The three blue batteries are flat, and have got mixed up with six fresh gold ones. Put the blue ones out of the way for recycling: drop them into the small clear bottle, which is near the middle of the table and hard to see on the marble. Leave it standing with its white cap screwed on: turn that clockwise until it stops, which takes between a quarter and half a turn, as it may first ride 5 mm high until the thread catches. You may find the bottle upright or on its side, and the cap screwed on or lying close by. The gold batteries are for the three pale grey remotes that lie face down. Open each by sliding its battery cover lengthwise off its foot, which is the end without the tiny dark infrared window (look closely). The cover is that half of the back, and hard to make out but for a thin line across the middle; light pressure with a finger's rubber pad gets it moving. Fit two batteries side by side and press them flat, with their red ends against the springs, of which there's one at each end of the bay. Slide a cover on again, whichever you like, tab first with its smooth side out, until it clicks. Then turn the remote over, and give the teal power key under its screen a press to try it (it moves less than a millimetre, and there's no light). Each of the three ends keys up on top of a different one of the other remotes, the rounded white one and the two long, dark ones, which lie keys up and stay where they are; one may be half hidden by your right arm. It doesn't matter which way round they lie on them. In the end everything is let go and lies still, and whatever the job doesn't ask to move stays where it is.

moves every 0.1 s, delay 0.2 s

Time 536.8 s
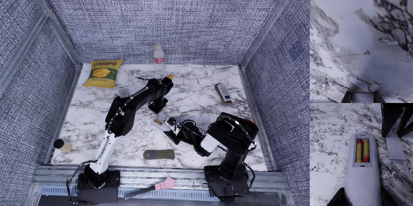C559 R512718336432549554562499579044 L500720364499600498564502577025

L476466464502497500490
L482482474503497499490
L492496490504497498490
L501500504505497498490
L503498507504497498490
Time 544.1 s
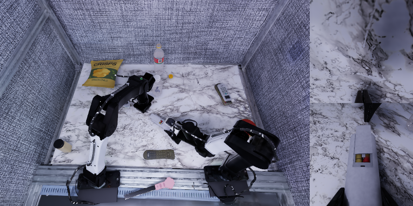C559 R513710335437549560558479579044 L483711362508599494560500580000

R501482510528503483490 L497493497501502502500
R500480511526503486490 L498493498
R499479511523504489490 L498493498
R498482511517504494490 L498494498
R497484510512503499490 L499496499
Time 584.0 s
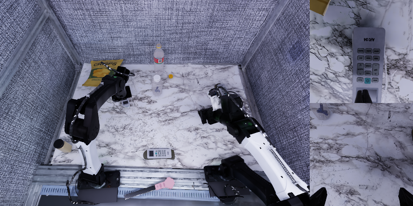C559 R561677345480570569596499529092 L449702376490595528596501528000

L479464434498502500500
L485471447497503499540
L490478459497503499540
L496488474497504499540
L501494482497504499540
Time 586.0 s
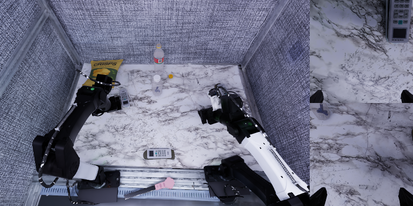C559 R561677345480570569596499529092 L438686349491596527596502526092

hold
hold
hold
hold
hold
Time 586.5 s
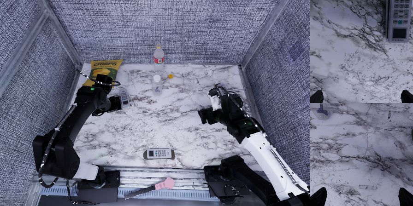C559 R561677345480570569596499529092 L438686349491596527596502526092

hold
hold
hold
hold
hold
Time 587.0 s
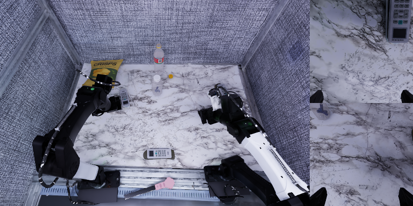C559 R561677345480570569596499529092 L438686349491596527596502526092

done
